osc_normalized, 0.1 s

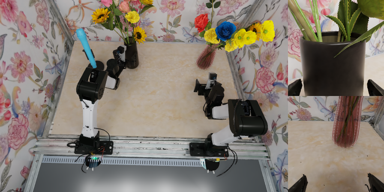R 377 -315 89, 96 -4 -28, -3 -100 4, 93. L 547 143 146, 90 -42 10, -42 -91 -1, 93. Camera -157 45 907, 46 0 -89, 2 -100 1

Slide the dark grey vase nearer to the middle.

[0.000, 0.000, 0.000, 0.000, 0.000, 0.000, -1.00, 0.012, -0.007, -0.002, 0.000, 0.000, 0.000, -1.00]
